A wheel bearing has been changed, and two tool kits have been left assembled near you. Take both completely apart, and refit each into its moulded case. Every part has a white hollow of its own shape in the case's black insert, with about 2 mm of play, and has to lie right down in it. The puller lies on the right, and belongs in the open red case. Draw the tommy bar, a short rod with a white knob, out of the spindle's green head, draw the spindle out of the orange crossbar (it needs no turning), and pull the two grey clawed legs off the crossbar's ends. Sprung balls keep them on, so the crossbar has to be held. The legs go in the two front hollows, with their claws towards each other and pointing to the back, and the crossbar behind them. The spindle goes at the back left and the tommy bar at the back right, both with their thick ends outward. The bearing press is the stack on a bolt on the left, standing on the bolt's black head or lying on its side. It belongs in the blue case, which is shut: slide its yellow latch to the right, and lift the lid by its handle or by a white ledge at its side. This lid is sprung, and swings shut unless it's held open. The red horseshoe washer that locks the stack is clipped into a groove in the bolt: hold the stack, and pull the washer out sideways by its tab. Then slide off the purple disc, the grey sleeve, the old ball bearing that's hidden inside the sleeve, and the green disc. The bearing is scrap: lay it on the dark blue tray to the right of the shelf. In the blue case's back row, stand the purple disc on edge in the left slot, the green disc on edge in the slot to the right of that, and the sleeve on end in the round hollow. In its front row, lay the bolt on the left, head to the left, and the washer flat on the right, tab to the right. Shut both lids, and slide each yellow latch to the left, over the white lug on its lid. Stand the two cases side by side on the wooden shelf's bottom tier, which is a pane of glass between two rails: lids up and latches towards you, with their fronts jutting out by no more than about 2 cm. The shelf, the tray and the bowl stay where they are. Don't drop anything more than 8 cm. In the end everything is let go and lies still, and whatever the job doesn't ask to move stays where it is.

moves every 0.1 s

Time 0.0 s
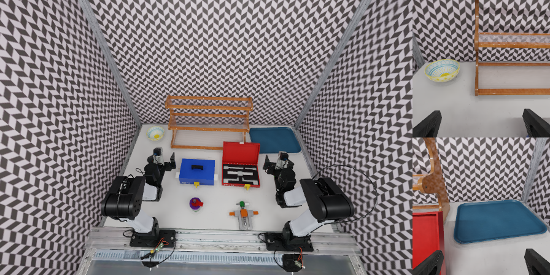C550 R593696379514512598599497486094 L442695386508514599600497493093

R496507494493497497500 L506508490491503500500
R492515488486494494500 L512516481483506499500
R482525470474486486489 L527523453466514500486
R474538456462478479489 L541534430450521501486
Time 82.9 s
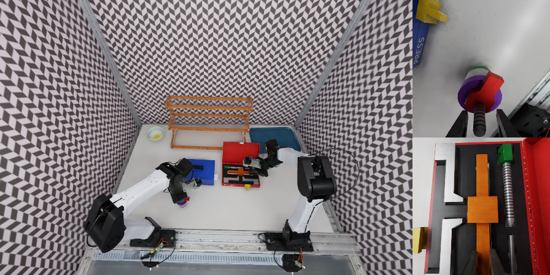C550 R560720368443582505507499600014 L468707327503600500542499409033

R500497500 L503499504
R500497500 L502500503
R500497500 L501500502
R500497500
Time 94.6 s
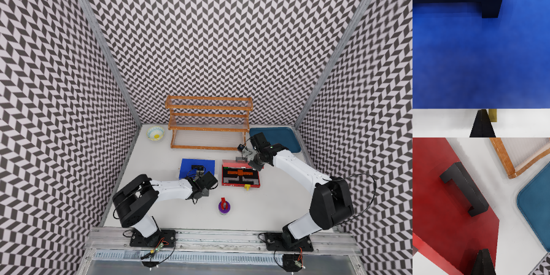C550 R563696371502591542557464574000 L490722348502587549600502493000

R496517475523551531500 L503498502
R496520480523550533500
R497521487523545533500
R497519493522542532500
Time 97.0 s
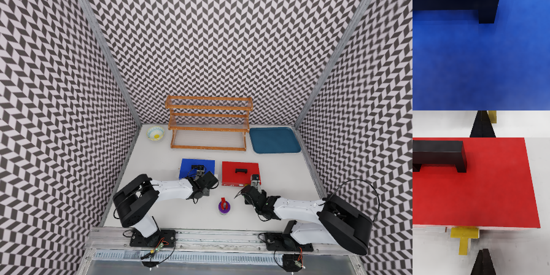C550 R559724343504572569600498497000 L491722348502586550600501494000

R494496507506502502500
R488497506505502501500
R479497506505503500500
R471493507505503501500
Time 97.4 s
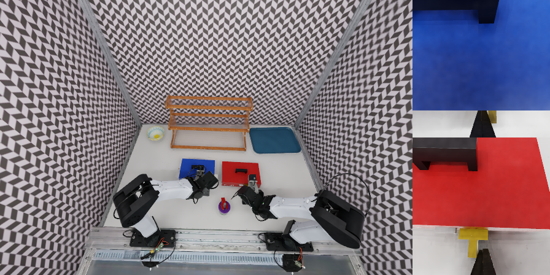C550 R555725343504572569600497497000 L491722348502586550600501494000

R473492508506504502500
R479492507505504502500
R490494506505504501500
R497495504504504501500
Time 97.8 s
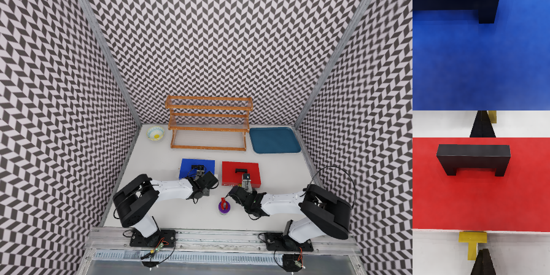C550 R549724345505571570600497496000 L491722348502586550600501494000

R497495504504502502500
R497495504504502502500
R496495504504501501500
R497495504504501501500
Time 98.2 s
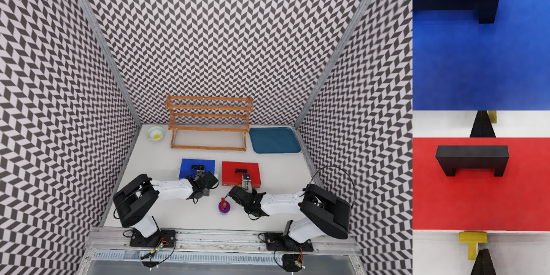C550 R549724345506571571600497495000 L491722348502586550600501494000

R497496504504501501500
R497496504503501502500
R497497503502501502500
R497497502
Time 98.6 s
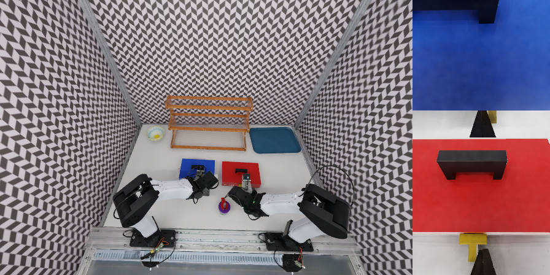C550 R549723345507569572600497494000 L491722348502586550600501494000

R497498502
R497498501
R497499501
R497499501
R497499501
R497499501
R497499501
R498499500
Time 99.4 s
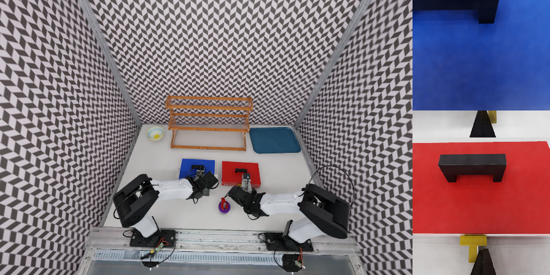C550 R548723346506569573600498493000 L491722348502586550600501494000

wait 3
R502494498 L498493499
R505487497 L496486498
R505472502501499500514 L496479493498506501514
R506461507502499499511 L497474487497513502507
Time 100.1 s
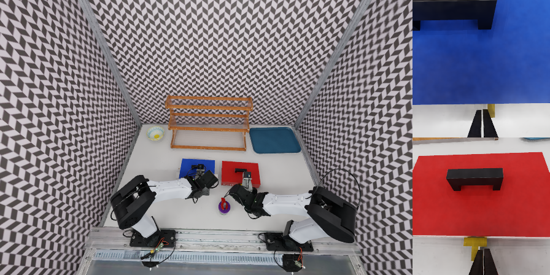C550 R547717347503567574600503493007 L491719348504587550600501491006

R505462513503499497522 L502473475494527505509
R508470514503499494512 L507474465491540507500
R516486513501500490521 L509477456491549509513
R517492512501500489514 L508478451491554509509
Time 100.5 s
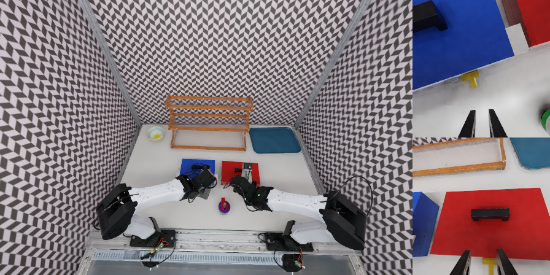C550 R544704353500561579599508494034 L495709339519589542590501457018

R515492514503500490521 L508478450493556507513
R512491516504500491514 L508477450495556505509
R510493519505501492522 L508478454497552503512
R509495520506501492515 L507480458498548502507
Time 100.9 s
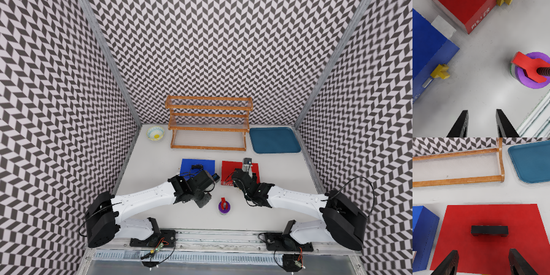C550 R545700358500557582600507495058 L499702328533591527562501421032

R507500522507502493521 L504485468498536501506
R506502523508502494514 L501490476498525501500
R508509519506503493515 L498495484498515501500
R511514515504503492509 L497497489499509501500
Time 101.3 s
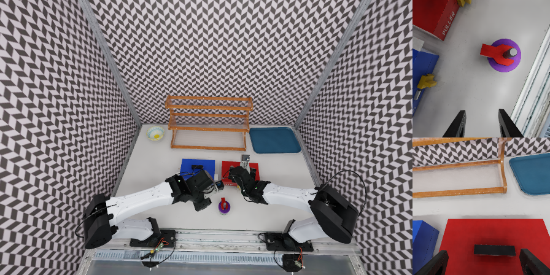C550 R543700366502550586600506495085 L501698321538591515536500407038

R513513507502502492505 L496498493499505500500
R514511502500502493500 L497497495499503500500
R515510498499502493500 L497497496
R516512497498502492500 L497497496
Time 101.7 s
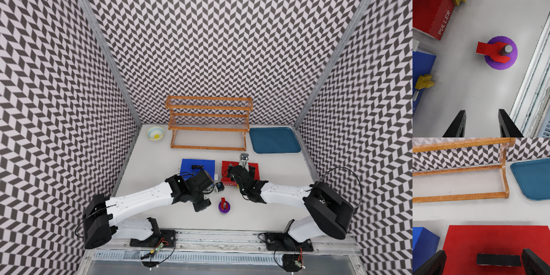C550 R542700368501548588600507495087 L501698320538591514533500406038

R517514496497503492500 L497497497
R517515495497503492500 L498498499
R515514495497502493500
R510511496497501494500
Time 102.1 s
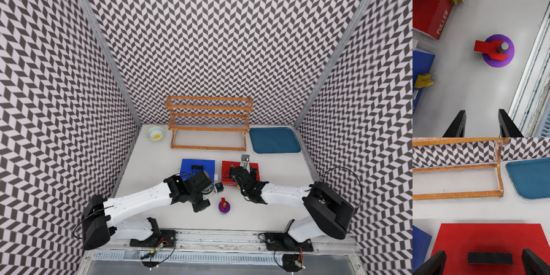C550 R545702367505548588600502493087 L500697319539591513532500405038

R506507498498501496500
R502503499
R501501499
hold
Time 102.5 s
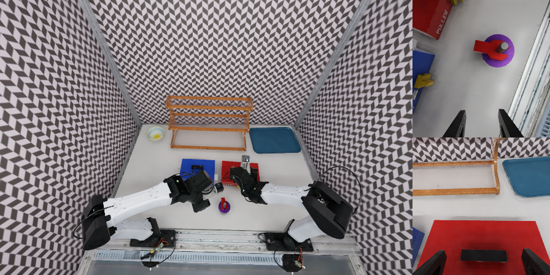C550 R547703367507549587600499492087 L500697319539591513532500405038

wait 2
R498498500
R498498500
R499498501
hold
R499498501
R498498500
R499498501
R499498501
hold
R499499500
R499499501
R500504503
R499510504501501501500
R499517505
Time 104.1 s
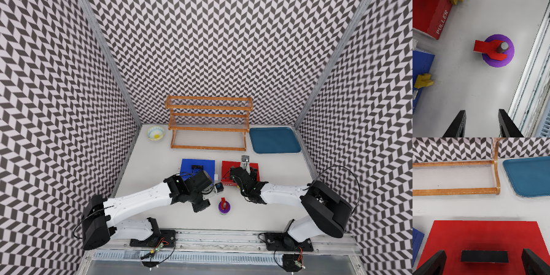C550 R546705368507549587600499492087 L500697319539591513532499405038

R501523505500502500500
R503521504
R503518503
R503515502
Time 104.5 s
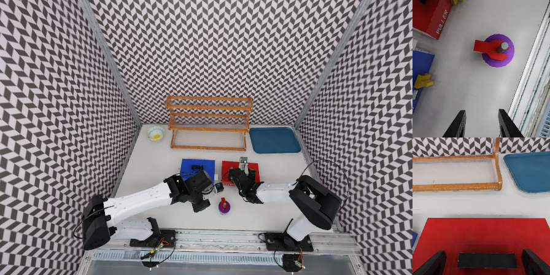C550 R546710369508549587600499491087 L500698319539591513532499405038

R504515501
R504513499
R504509499
R503506499
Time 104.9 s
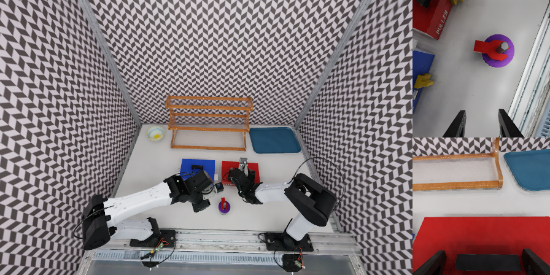C550 R546712369508549587600499491087 L500698319539591513532499405038

R503506498
R504507498
R504507498
R504506498
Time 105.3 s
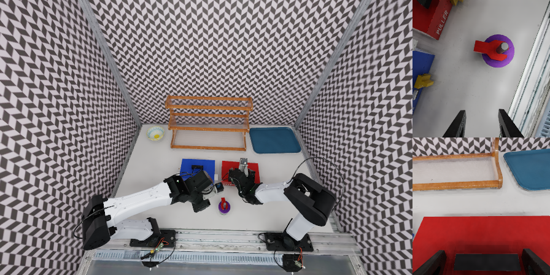C550 R546712369508549587600500491087 L500698319539591513532500405038

R503504499
R501502499
hold
hold
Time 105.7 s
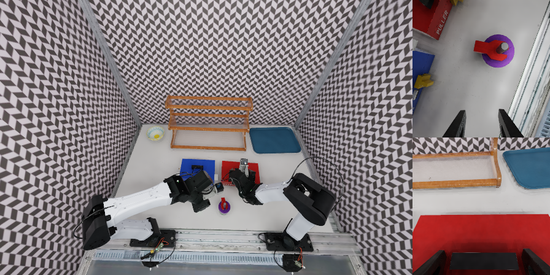C550 R547713369509549587600499490087 L500698319539591513532500405038

hold
hold
R500500500500500500465
R500500500500500500465
R500500500500500500481
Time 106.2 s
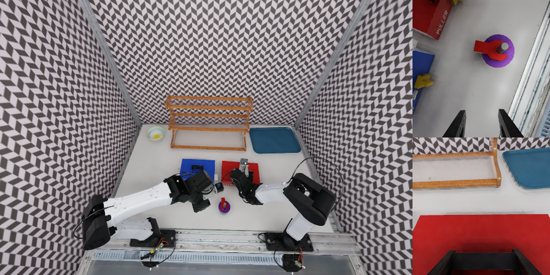C550 R547713369509549587600499490064 L500698319539591513532500405038

R500500500500500500490
R500500500500500500489
R500500500500500500489
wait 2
R500493500
R500486499
R501476498499500499490
R502466498498500498490
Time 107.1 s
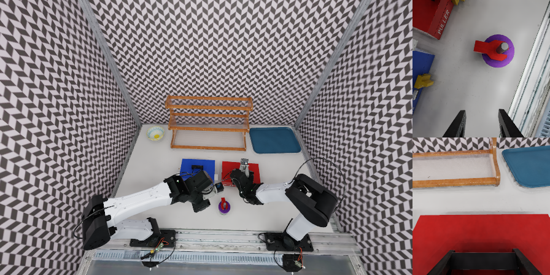C550 R548713368509551585600499490064 L500698319539591513532500405038

R500460502501500499490
R497454506504500501490
R495457509507500502490
R494459511509501503490
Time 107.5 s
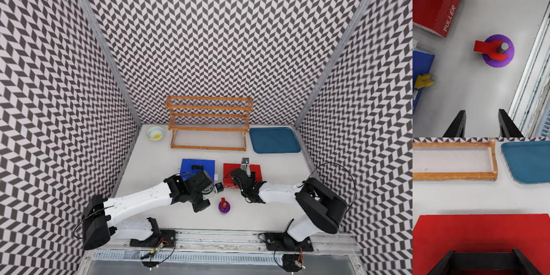C550 R549711365510557582600495491064 L500698319539591513532500405038

R493460513510501504490
R493460514511501504490
R493460514511501504490
R492460514511501504490
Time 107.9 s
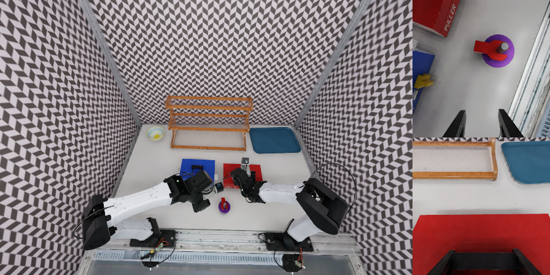C550 R549711365510557581600494492064 L500698319539591513532500405038

R492461514511501505490
R493464514511502507490
R493467514512503508490
R493474512510503508490
